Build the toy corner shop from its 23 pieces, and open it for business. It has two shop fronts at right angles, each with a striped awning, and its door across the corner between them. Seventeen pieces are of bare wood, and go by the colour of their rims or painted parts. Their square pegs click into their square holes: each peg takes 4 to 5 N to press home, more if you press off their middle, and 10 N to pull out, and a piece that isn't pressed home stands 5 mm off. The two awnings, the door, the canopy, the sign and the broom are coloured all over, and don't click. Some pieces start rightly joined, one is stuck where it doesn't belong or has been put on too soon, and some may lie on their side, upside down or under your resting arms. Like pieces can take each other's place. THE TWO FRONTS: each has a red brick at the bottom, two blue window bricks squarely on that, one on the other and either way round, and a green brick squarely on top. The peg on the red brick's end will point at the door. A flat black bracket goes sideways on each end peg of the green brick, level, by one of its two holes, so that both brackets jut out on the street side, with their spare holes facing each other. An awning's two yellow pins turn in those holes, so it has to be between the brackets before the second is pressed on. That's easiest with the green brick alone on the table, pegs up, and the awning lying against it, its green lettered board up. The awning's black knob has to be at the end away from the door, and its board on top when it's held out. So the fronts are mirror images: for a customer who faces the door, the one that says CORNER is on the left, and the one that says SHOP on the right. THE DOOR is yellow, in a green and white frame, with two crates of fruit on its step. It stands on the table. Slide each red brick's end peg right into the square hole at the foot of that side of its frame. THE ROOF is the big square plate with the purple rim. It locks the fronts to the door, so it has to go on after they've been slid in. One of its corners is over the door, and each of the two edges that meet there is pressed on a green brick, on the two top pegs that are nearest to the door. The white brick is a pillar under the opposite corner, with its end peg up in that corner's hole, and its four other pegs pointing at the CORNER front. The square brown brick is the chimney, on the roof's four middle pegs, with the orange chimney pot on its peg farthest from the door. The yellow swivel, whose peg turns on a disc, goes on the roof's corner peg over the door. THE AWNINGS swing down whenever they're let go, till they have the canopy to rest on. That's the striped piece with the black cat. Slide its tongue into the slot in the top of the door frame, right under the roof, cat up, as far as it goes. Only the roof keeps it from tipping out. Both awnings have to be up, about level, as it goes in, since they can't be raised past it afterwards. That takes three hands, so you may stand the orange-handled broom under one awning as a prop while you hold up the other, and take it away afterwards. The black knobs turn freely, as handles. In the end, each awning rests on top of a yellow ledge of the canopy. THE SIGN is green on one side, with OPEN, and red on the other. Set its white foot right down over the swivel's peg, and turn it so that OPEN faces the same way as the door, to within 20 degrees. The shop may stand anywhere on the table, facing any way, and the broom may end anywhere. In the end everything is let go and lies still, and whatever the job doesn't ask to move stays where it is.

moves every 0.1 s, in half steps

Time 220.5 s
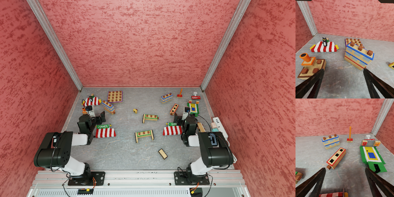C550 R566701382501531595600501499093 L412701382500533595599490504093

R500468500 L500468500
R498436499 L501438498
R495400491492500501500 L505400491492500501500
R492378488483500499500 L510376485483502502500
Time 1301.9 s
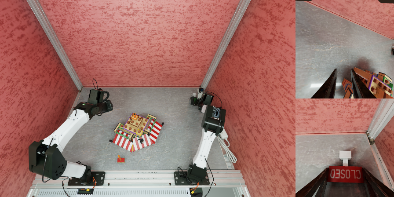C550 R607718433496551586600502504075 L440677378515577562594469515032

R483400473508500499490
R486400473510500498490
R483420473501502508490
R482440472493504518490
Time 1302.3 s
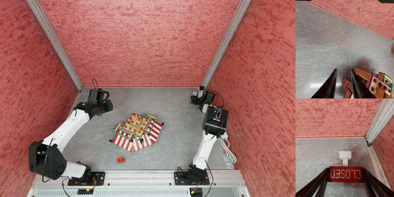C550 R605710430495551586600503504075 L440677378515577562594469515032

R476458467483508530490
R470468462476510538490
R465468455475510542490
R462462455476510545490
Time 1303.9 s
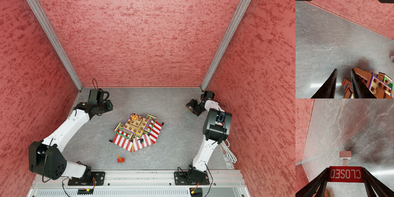C550 R586713400468583546567554449075 L440677378515577562594469515032

R454446433469524537490
R453446432468524536490
R454446430465524536490
R452450426463524535490
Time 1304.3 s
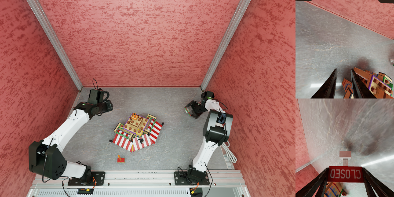C550 R581710391461585535552552433075 L440677378515577562594469515032

R452452423461524535490
R451450425462526533490
R452446423462526533490
R452448423460528532490
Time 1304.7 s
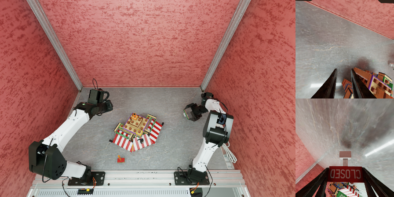C550 R576708383454585525537544418075 L440677378515577562594469515032

R451450418458528532490
R451454415456528531490
R449458411453528531490
R449458411452528530490
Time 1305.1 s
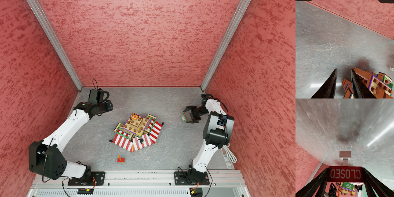C550 R571706374447584515521530407075 L440677378515577562594469515032

R451460412450528529490
R453462416453526526490
R461464431464520522490
R465472439468518520490
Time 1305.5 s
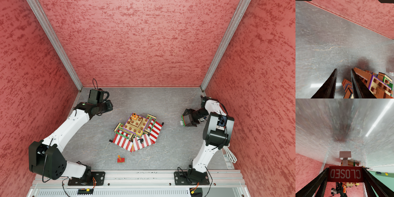C550 R567705366441581505509513401075 L440677378515577562594469515032

R468478445473516517490
R469480446474516515490
R475476455480512515490
R480476468487508513490
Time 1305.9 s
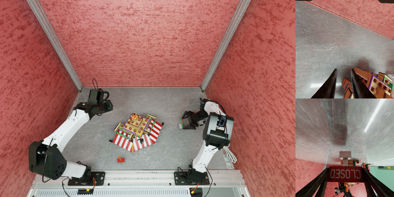C550 R565706362439579501503504400075 L440677378515577562594469515032

R483480473491506511490
R483486473492504509490
R485492474492504509490
R487494478495504509490
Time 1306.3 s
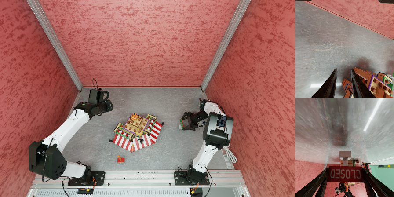C550 R564708361438578500502502400075 L440677378515577563594469515032

R487490481496504507490
R488488483496504507490
R487482484496504507490
R487480484496504507490
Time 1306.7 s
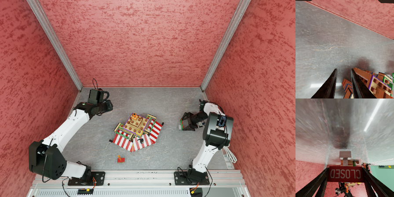C550 R564709361438579501502502400075 L440677378515577563594469515032

R487480481494502508490
R487480481494502508490
R487480481494502508490
R487480481494502508490
R487480481494502508490
R487480481494502508490
R487480481494502508490
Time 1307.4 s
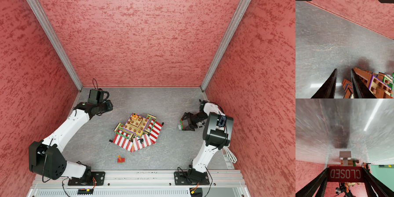C550 R563708361437578500501501400075 L440677378515577563594469515032

R490482484495502506490
R495486488
R496488492
R496488492
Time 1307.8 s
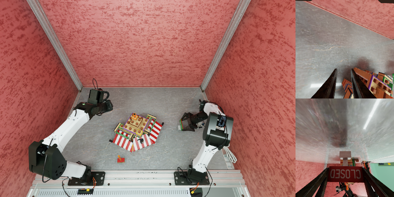C550 R563707360436577499501500400075 L440677378515577563594469515032

R498490493
R498490493
R498490493
R498490493
R498490493
R498492493
R500494497
hold
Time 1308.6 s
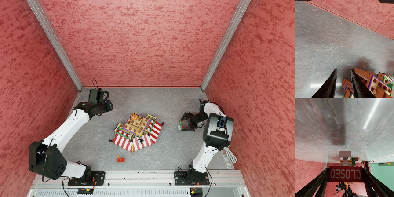C550 R562706359435576499501500400075 L440677378515577563594469515032

hold
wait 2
R502510501
R502518501503500500490
R502522501
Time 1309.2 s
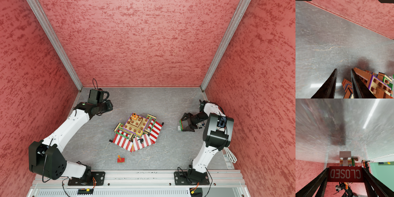C550 R562707358435576499501499400075 L440677378515577563594469515032

R502524504
R502524510
R504522511
R504524508
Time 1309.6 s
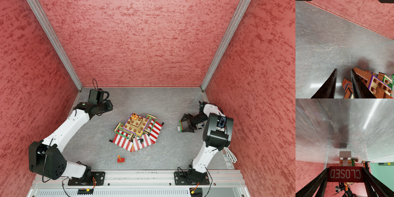C550 R562708358435576499501500400075 L440677378515577563594469515032

R504524508
R502528507
R502528507
R503526505
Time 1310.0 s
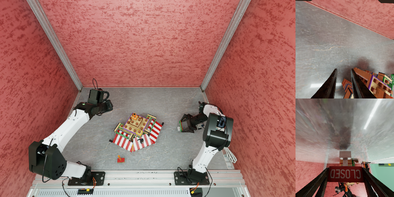C550 R562710358435576500501501400075 L440677378515577563594469515032

R503524505
R503522505
R503520505
R502520504
R502520504
R502520504
R503520505
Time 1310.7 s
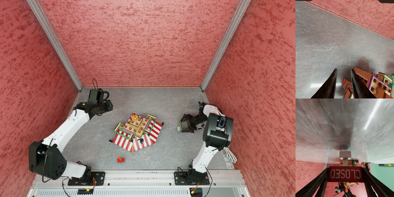C550 R562710359436576501501501400075 L440677378515577563594469515032

R502520504
R502518504
R502516504
R502516501
R502516501
R502516501
R502514501
R500514503
R500514503
R502514501
R503514503
R502514501
R500514503
R500514503
R502514501
R502514501
R502514501
R502514501
R502514501
R502514501
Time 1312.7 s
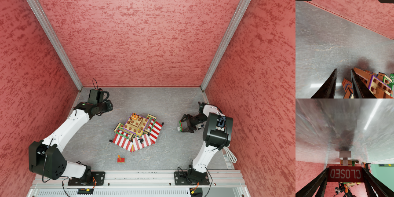C550 R562711359436576500501501400075 L440677378515577563594469515032

R500512503
R502508501
R502504501
hold
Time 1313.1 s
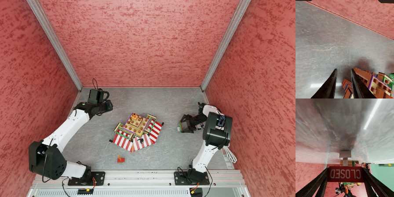C550 R562712359435576500501500400075 L440677378515577563594469515032

hold
R500502500500500500518
R500502500500500500518
R500502500500500500513
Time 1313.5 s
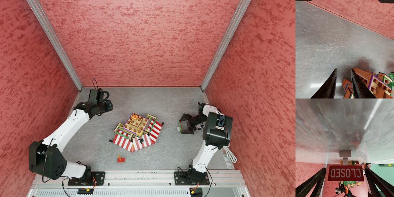C550 R562712359435576500501501400091 L440677378515577563594469515032

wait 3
R510488501
R520476498
R530464499
R536454501
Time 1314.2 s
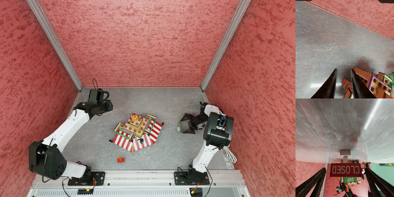C550 R565710360435576501499501400092 L440677378515577563594469515032

R535452498
R532454493
R517468486502488494500
R505482481510480488500
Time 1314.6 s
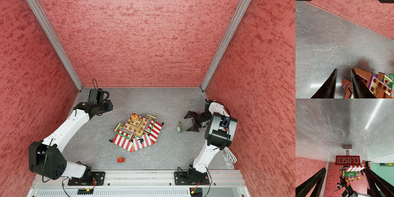C550 R569705360435576503500503400092 L440677378515577563594469515032

R497490479517472480492
R494490479526466475492
R493486484534460468489
R498486490541460466493
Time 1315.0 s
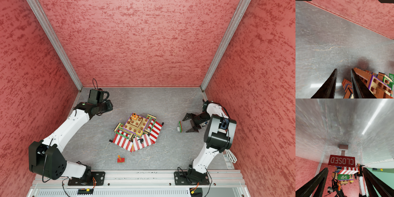C550 R567705357441580500515511402080 L440677378515577563594469515032

R501488496541460466491
R504492498541460466494
R506492502541460464492
R506490502541460464494
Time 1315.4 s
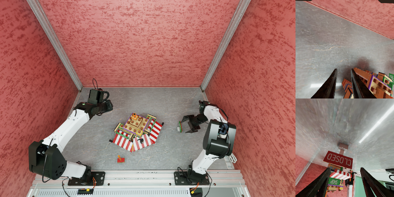C550 R565705354450587503534523409069 L440677378515577563594469515032

R509488505544460463492
R509486508544460463495
R511486509544460463493
R510486513544460463495
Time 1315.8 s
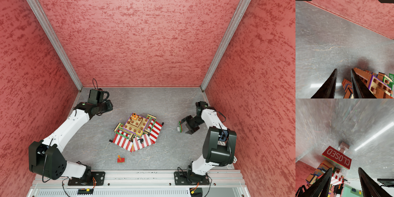C550 R563705353461592509554531422060 L440677378515577563594469515032

R511484515544462463493
R510484516544462463495
R512480517545462462492
R510478519545462462495
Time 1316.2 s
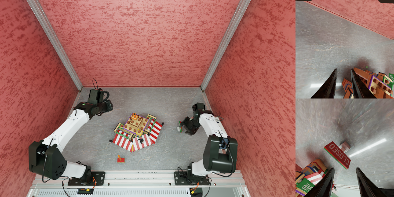C550 R562706351470594517571533438050 L440677378515577563594469515032

R513476522546464460493
R512474523546464460495
R514474524546466460495
R511470527548466462500
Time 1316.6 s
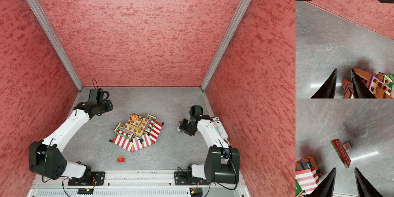C550 R561705350479594527585531458043 L440677378515577563594469515032

R513468529549466460500
R511466530549468460500
R513462531549468460500
R512460533550470458500
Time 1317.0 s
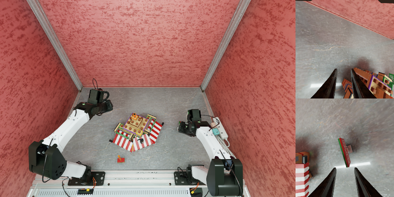C550 R561704350487591539595523478043 L440677378515577563594469515032

R512458533552472460500
R510456535552472460500
R512456536549476463500
R511456540548480464500
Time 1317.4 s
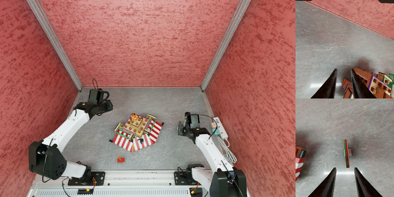C550 R561703350493585552599511496043 L440677378515577563594469515032

R511464540539488472500
R511468543531494482500
R511472543526498488500
R509478542523500491500
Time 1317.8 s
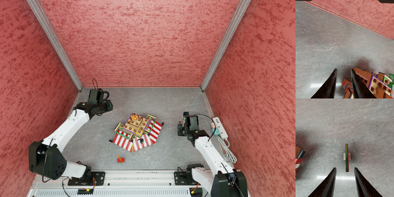C550 R561703353496581558600504502043 L440677378515577563594469515032

R509484539520502491500
R509480533519502493500
R508474530518502494500
R508470528518502494500
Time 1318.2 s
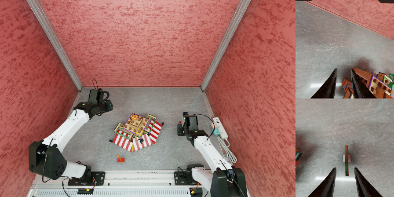C550 R561705354496581559600503502043 L440677378515577563594469515032

R508470525518502494500
R508470525518502494500
R508472525518502494500
R509472523515502494500
R509472523515502494500
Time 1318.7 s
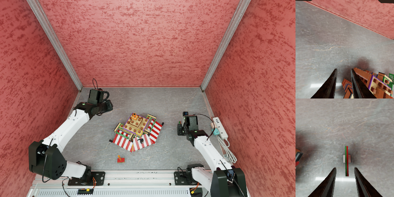C550 R561705354496581559600503502043 L440677378515577563594469515032

R508472522515502494500
R508472522515502494500
R508472522515502494500
R509472523515504494500
R509472523515504494500
R509472523515504494500
R509488526517502496500
R508504530517502496500
R507516532514502496500
R506516534511500496500
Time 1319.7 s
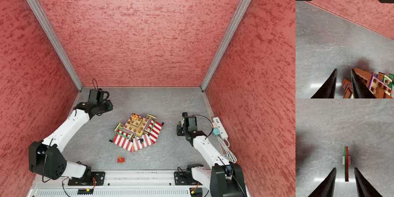C550 R561709355497581559600502502043 L440677378515576563594469515032

R506504539514502496500
R505496544518502497500
R506490536515502497500
R507492532515502497500
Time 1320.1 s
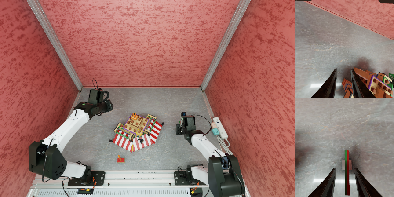C550 R561712358497580560600502503043 L440677378515576563594469515032

R507490532514502496500
R508494530513502497500
R509492526513502497500
R509490526513502497500
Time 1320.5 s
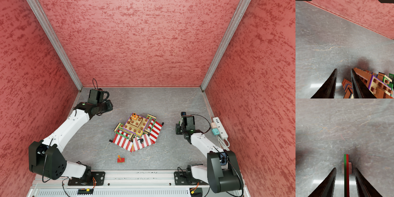C550 R561714360497579561600502503043 L440677378515576563594469515032

R507490526513502497500
R505494528511502496500
R506492524510502498500
R506486521511500496500
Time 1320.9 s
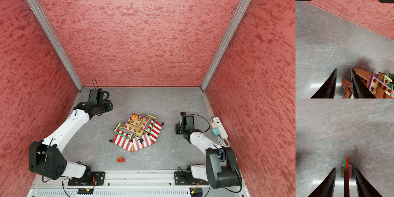C550 R561715362497580560600502503043 L440677378515576563594469515032

R505480519513500497500
R506480518513502497500
R506482518511502499500
R506482515510502498500
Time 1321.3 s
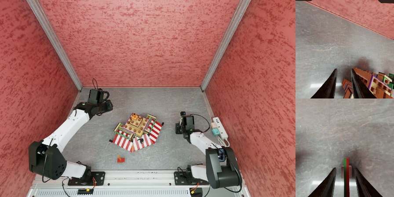C550 R561715362497579561600502503043 L440677378515576563594469515032

R506484515510502498500
R506484515510502498500
R506484515510502498500
R506484515510502498500
R506484515510502498500
R507486514510502498500
R505488509507502498500
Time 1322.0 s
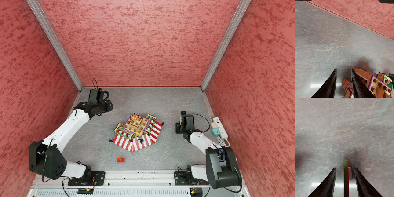C550 R561714364497577563600501503043 L440677378515576563594469515032

R506492505
R504494501
R504494501
R503494503
R502494501
R503494503
R503494503
R502496501
R502496501
R502494501
R502496501
R502496501501500498460
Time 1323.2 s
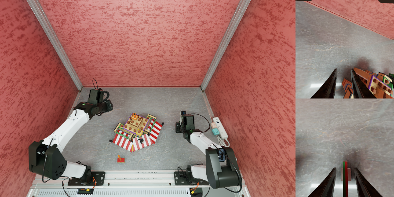C550 R561714364498577564600501502032 L440677378515576563594469515032

R502496501501500498460
R502496501501500498479
R503496500501500498493
R502496501501500498493
R502496501500500500493
R502496501
R500496500
R500496500
R502496501
R502496501
R500496500
R500496500
R500496500
R500496500
R500496500
R500496500
R500496500
R500496500
R500470500
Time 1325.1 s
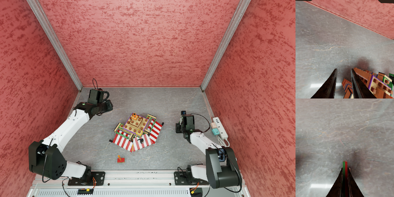C550 R562713364498577564600501502007 L440677378515576563594469515032

R500446500
R496416502
R492402504
R484398494
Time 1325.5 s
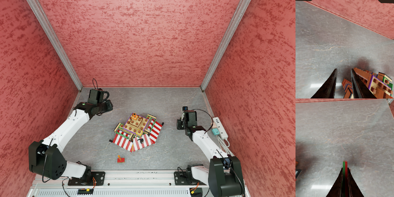C550 R561700365498575567600501502007 L440677378515576563594469515032

R479402485
R472400477493500499493
R474400475492502501493
R476404475490504499493
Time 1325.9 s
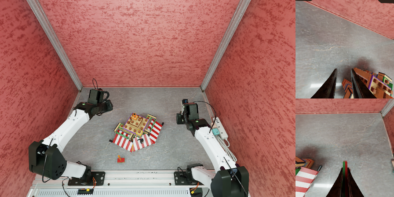C550 R557681365496574568600501505007 L440677378515576563594469515032

R478410476490506499493
R464440481490496499493
R450472485488484498493
R434494489485472496493
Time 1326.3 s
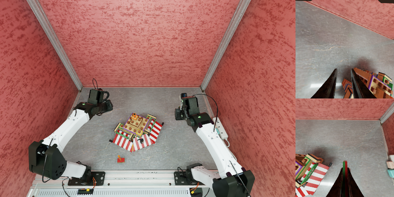C550 R550668363493574567600500510007 L440677378515576563594469515032

R420494493487464497493
R430488496493468499493
R424480494497466500493
R418478489496462499493
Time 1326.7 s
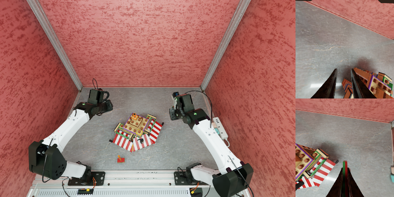C550 R540666362484576563597499525007 L440677378515576563594469515032

R424482491494466501493
R421480489496464502493
R419484485494460501493
R425486484497464500493
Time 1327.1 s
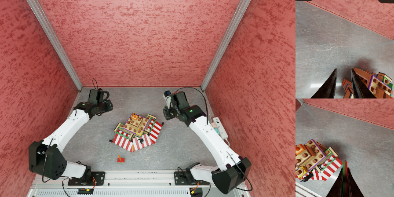C550 R529662361474577558591499542007 L440677378515576563594469515032

R420484480497462500493
R418484473497460500493
R425484477496464502493
R422484472496462502493
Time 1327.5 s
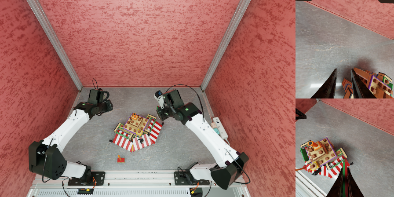C550 R518659358464577553582499557007 L440677378515576563594469515032

R419486466496460502493
R425488469497464500493
R421488463496462502493
R422488459497460500493
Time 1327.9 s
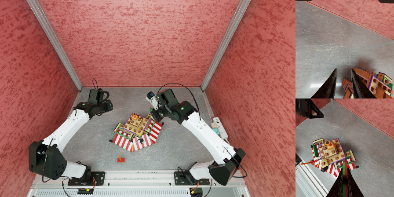C550 R508656353455577546571499571007 L440677378515576563594469515032

R430490462496464502493
R426492454496462502493
R429496454496462502493
R430498452496464502493
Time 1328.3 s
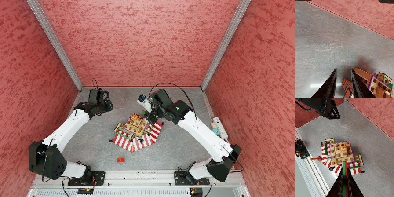C550 R498654347448577537557499582007 L440677378515576563594469515032

R442512460496470502493
R454522467496478502493
R462528474497482500493
R465532476497486500493
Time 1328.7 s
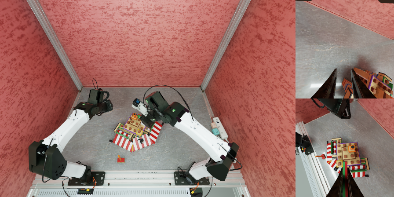C550 R493656342445578531548499588007 L440677378515576563594469515032

R470526483497488503493
R473522488499492504493
R478520492501494506493
R479518491501494506493
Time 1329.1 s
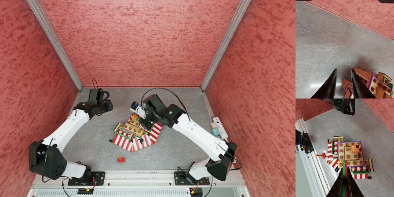C550 R491660341445579529546500589007 L440677378515576563594469515032

R481514492501494506493
R481508492502496507493
R484502492502496507493
R486500491502496507493
